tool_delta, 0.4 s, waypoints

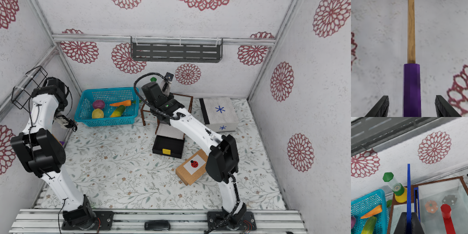R -51 569 628, 4 36 93, 93 33 -17, 5. L -606 644 501, -78 63 -6, 8 0 -100, 56. Camera 881, 1 77 64, 100 -2 0

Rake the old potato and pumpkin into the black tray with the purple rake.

R487472507484516467495 L500500500500500500499
